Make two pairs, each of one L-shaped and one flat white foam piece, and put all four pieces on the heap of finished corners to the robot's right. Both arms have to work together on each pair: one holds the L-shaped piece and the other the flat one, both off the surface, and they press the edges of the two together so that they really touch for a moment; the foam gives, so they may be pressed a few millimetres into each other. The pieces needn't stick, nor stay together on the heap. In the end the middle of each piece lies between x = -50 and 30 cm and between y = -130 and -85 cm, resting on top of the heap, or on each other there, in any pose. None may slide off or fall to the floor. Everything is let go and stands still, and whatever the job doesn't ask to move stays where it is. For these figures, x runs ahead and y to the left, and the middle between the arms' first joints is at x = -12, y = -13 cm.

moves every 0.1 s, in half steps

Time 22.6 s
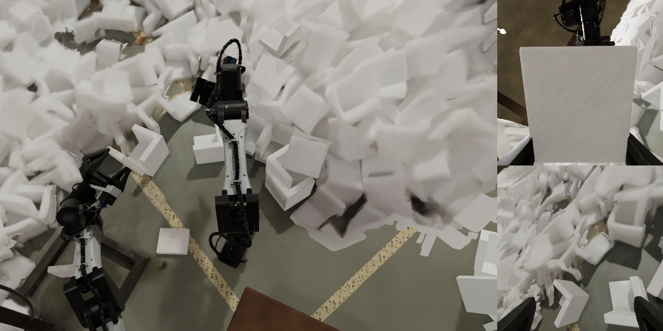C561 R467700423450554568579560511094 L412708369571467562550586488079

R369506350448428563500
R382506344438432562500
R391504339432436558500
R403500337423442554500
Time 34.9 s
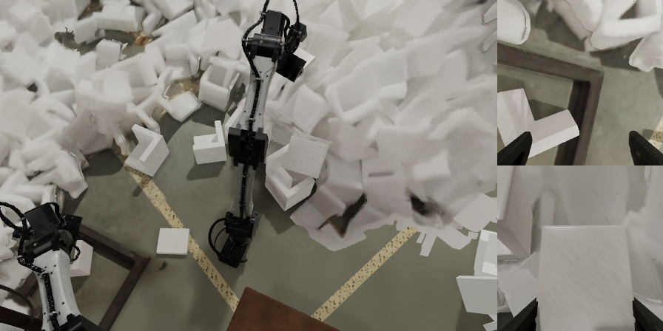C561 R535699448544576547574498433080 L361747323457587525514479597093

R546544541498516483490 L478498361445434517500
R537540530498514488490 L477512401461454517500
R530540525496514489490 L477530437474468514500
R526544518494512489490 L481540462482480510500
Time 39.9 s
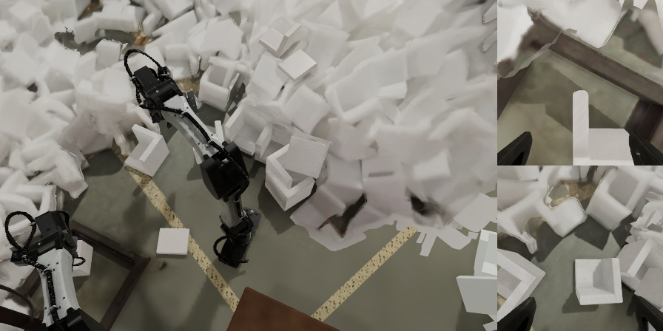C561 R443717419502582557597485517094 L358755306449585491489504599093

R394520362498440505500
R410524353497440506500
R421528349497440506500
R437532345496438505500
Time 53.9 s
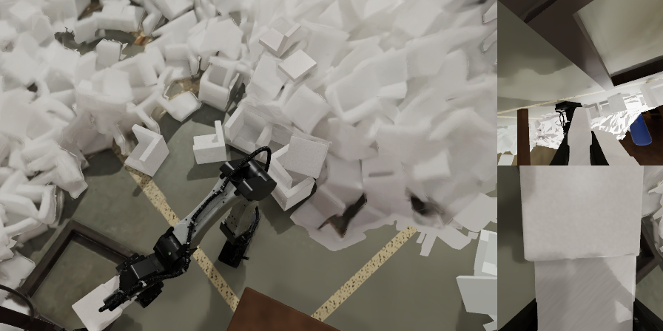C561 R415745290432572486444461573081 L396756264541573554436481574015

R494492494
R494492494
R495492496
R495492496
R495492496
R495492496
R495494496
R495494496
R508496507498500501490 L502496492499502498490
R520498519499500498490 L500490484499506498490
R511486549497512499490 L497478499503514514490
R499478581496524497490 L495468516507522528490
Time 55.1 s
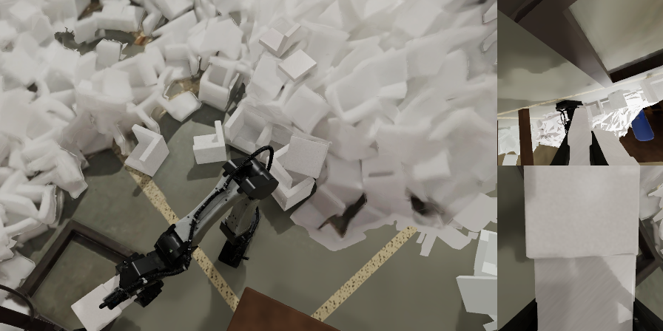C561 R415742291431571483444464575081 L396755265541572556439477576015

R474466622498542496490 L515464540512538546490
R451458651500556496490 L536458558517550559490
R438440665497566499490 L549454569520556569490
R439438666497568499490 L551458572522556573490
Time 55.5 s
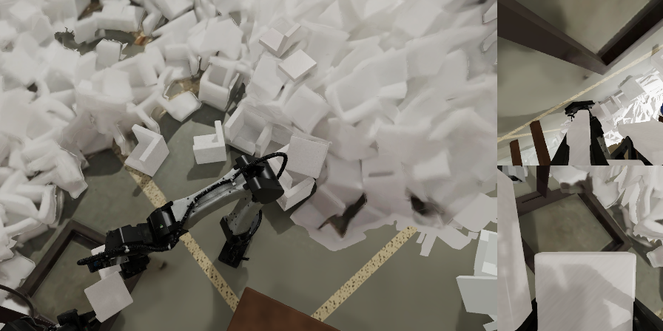C561 R407733311430571496462468587081 L400748277533576556466455582015

R453462676499570494490 L541464574520554578490
R442444680496576505490 L553466580518560579490
R447430689495578512490 L545460589519554576490
R496470687498572492490 L477452595528530583490
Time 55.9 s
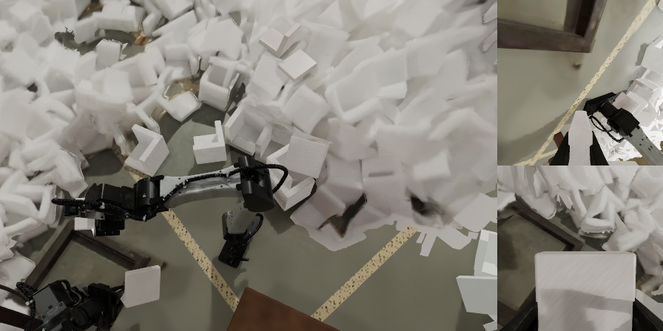C561 R393716338423562516498472596080 L414743290530581551512444582015

R530506682497568479490 L436442611531510586490
R548522682493566472490 L421424626537504587490
R568528677492564468490 L410412639539494583490
R580528673489564467490 L401414639539486579490
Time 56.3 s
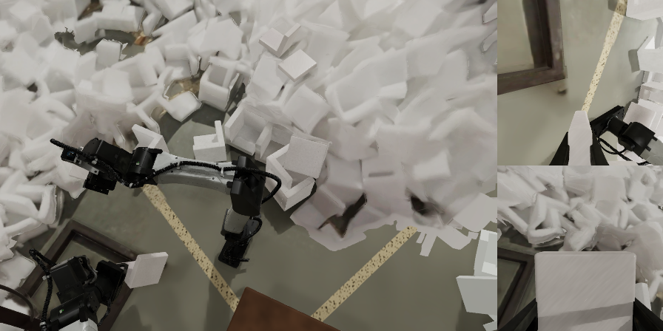C561 R392705368428557539531476592081 L412738305510581558539443573015

R594532663485562469490 L400410637540478576490
R604536655483560468490 L397402637543472574490
R617540646479560470490 L399390636547466572490
R623540640477558471490 L397380637550462570490
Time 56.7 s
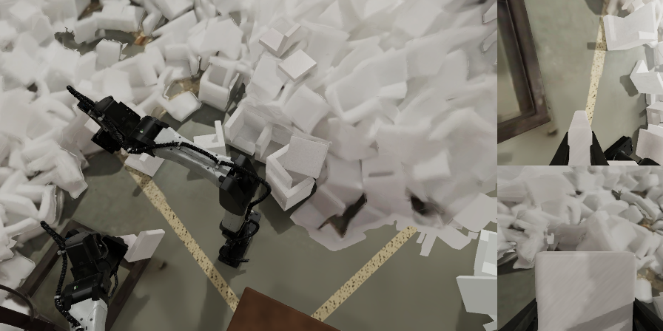C561 R400698394439556556555479581081 L407734320490576564551448569015

R635542629474558473490 L402372634553454567490
R642544620472558474490 L407364629555450563490
R650546607471556477490 L422360623558446559490
R654548598469556481490 L435356618561442553490
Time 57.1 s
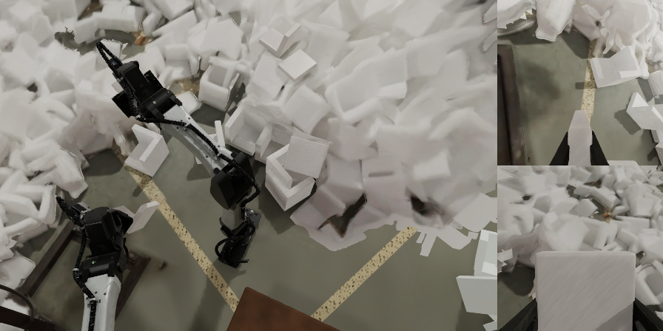C561 R418690419455554571577483562081 L403727338466562571557454568015

R664550586467556482490 L459356612564442545490
R667550579466556484490 L480356605566442537490
R673554565464554485490 L503358588566448528490
R677556555464554488490 L520362573566454521490
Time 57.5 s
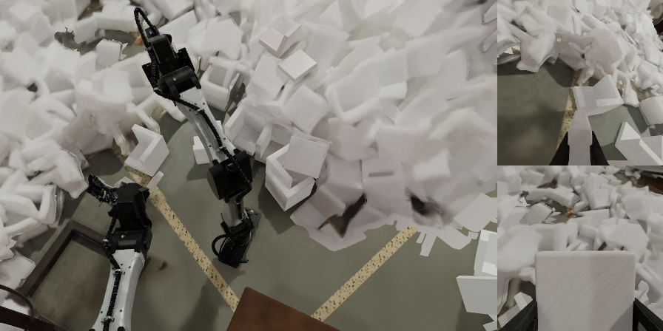C561 R444683440476553581593488535081 L409718357445540573558454568015

R681558542463554491490 L520370548562462514490
R682558532462554493490 L516378532558466507490
R683560518461554496490 L498392517551470502490
R683562509462554498490 L490402510547474499490
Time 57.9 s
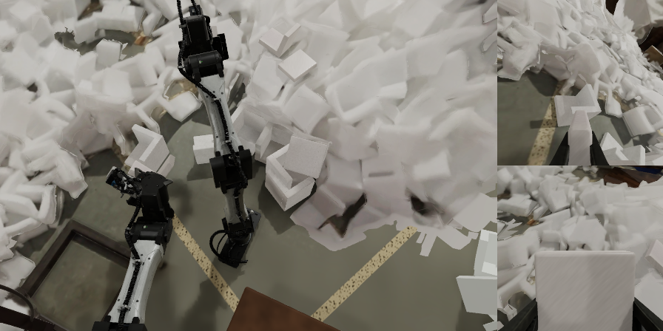C561 R473677451497552585599492509081 L419711363441528576558449564015

R685566496462554501490 L477414504540476498490
R686568489461554503490 L470424500537478498490
R686570477463554507490 L466428500535478497490
R684574469462554510490 L466430500532478496490
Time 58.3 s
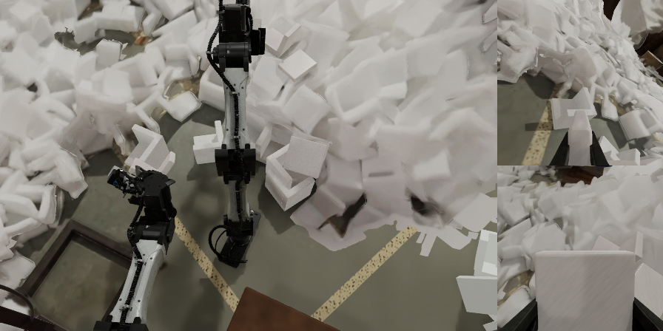C561 R503673454518551584598496481081 L419710364440526576557448563015

R677582461463554511490 L468434500532480496490
R675584461464554513490 L468434500532480496490
R654600465463548516490 L471442498529482498490
R638608472463544516490 L476454497522486499490
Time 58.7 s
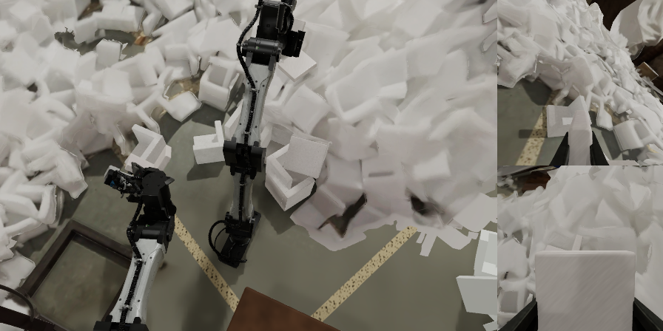C561 R531673453537551578590500457081 L418704364436520574553442561015

R600626483461536517490 L483468498515490498490
R571636493460528518490 L491484500509496500490
R543638495459522516490 L496496500
R528634496458518514490
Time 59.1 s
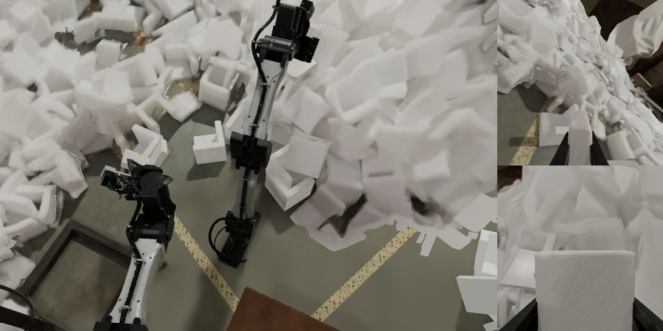C561 R541681456541556573586503450081 L417700363434515573551438559015

R518626490459514513490 L497508499
R514624488460514511490 L497510499
R510614481460512511490 L497510499
R507614480460512511490 L500510500
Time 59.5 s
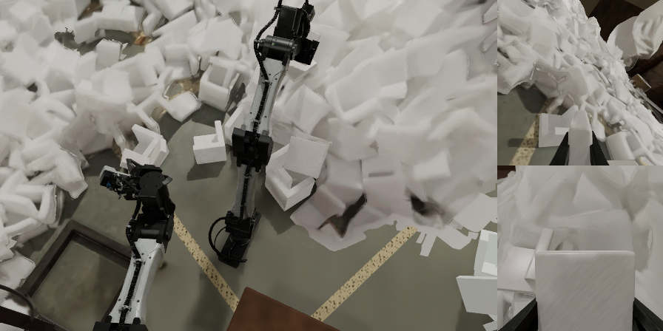C561 R542687459540559570586503449081 L416700363433515573551437559015

R509606475462512510490 L502510499
R510600472463512507490 L503510501
R509594470463512507490 L503510501
R509592467464512506490 L503510501
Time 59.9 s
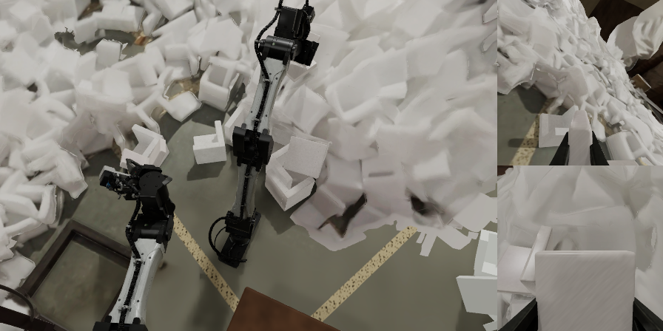C561 R542689459539560569586503448081 L416700363433515573551437559015

R509590467464512506490 L503510501
R509590467464512506490 L503510501
R507574467467510507490 L503510501
R503562469471508505490 L502508499
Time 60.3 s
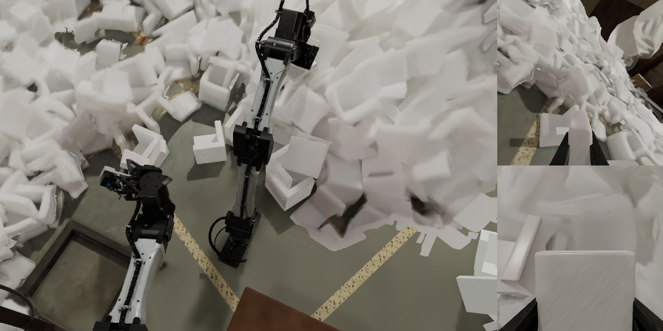C561 R543694459541565564584501445081 L416701363433515573551438559015

R501550472475504505490 L502504499
R498534476481502503490
R495522482489500504490
R495514487492500502490
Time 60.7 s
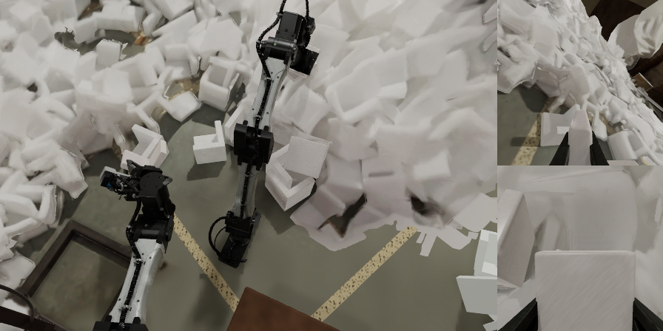C561 R543700456541571558583497444081 L416701363433515573551438560015

R496508493
R498496496
R497492499
R498492501
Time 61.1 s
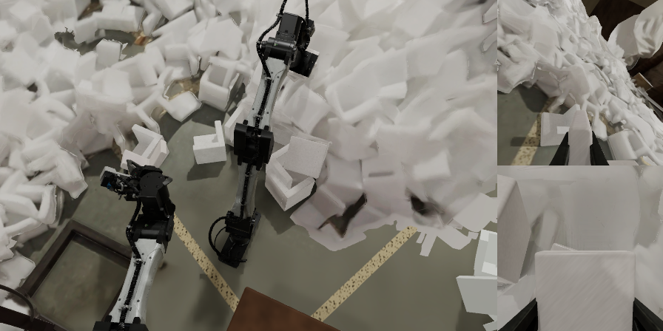C561 R543701455541572556583497444081 L416702363434516573551438560015

R498492501
R498492501
R498492501
R498492501
R498492501
R498492501
R498492501
R498492501503500501515
R500492500503500501515
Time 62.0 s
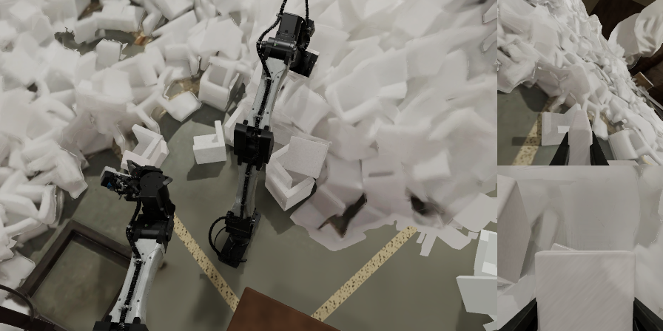C561 R543701455541572556583497444087 L416702363434516573551438560015

R498492501503500501513
R498492501
R498492501
R500494500
R494484489
R489474481
R466446468508500502500
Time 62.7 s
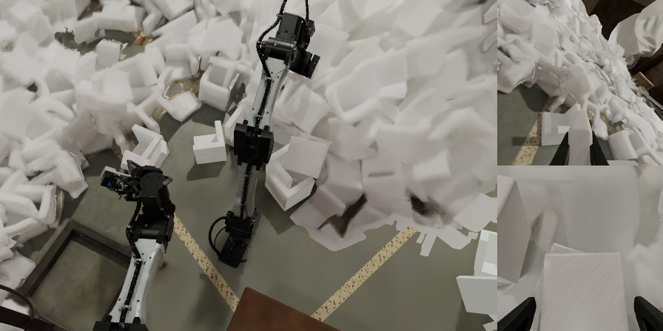C561 R543701455541572556583497444094 L416702363434516573551438560015

R445416455515498503500
R395404446520490512500
R358408441521484521500
R330440436514476529500
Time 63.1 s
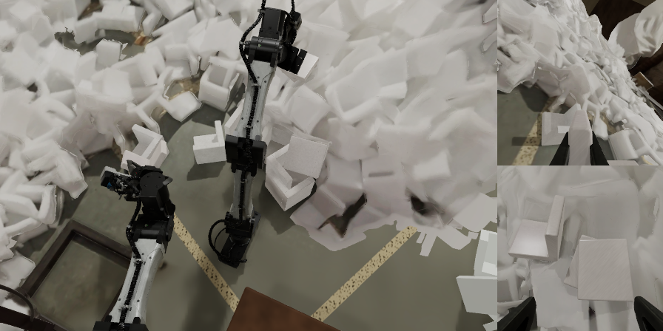C561 R527685449535566566585506448094 L416702363434516573551438560015

R321478437504472537500
R324514430491470542500
R329530426486470544500
R335536413481470545500
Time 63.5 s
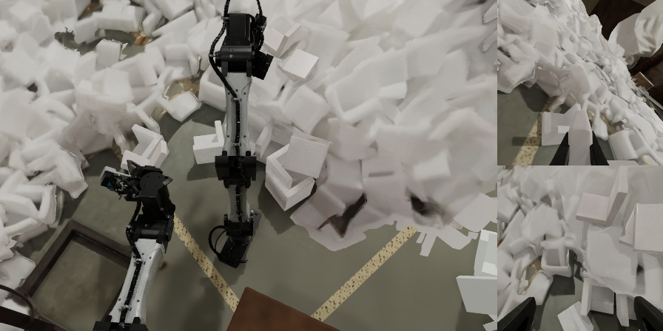C561 R498682439511569572590523464094 L416702363434516573551438560015

R338534397479470544500
R347526381477470545500
R357526369474470544500
R371534357469470542500
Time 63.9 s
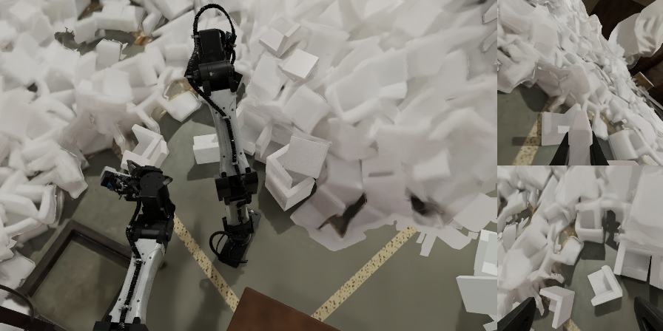C561 R476683424488573568590537476094 L416702363434516573551438560015

R379540347465470540500
R394544337461470537500
R405544331458470535500
R423544335457472533500
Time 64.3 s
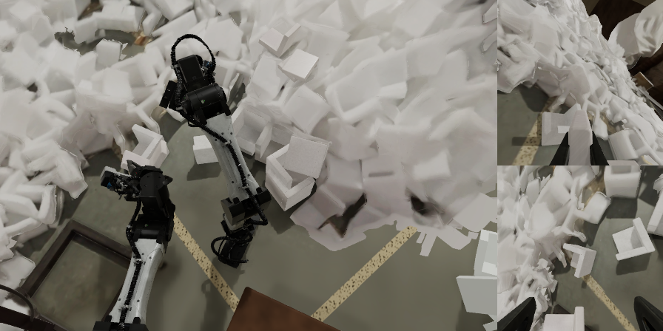C561 R456687397460576552584553487094 L416702363434516573551438560015

R434546340456472529500
R447558379463476520500
R450566413473480513500
R461566455478488505500
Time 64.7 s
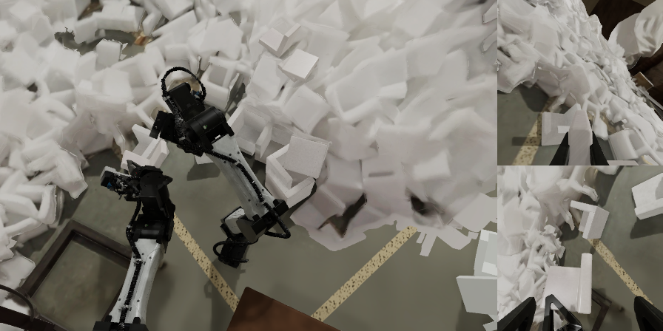C561 R448694377448578534581558490094 L416702363434516573551438560015

R465556483485492502500
R477534499490496503500
R482520501495496503500
R487512498
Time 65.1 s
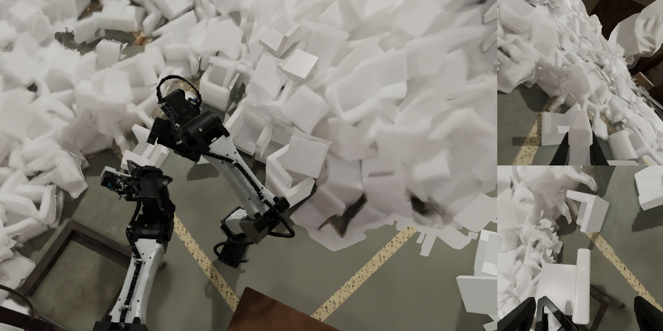C561 R446699376448579531581558489094 L416702363434516573551439560015

R489510497
R491512496496496502500
R493512495496496500500
R493510495
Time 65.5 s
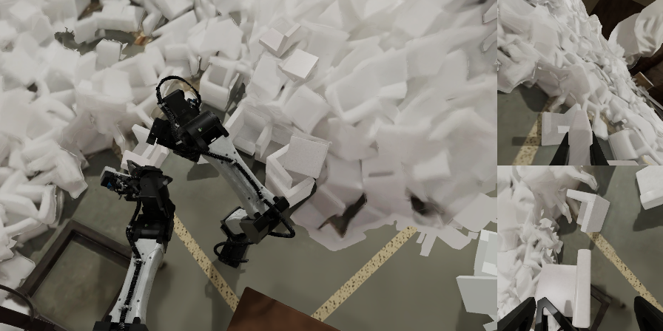C561 R445699376447579530581558489094 L416702363434516573551439560015

R494506497
R496504497
hold
hold
